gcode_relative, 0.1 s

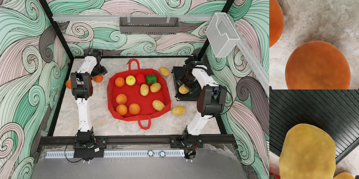R 336 -337 118, 5 -11 -99, -77 -64 3, 88. L 481 308 65, 12 13 -98, 56 -83 -4, 96. Camera -200 33 949, 54 -1 -84, -1 -100 1

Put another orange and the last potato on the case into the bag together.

T1 G91 G1 X0.4 Y-0.8 Z-5.1 A0.0 B-0.2 C0.0 S88.1
T2 G91 G1 X0.3 Y0.7 Z-5.8 A0.0 B0.0 C0.0 S96.0
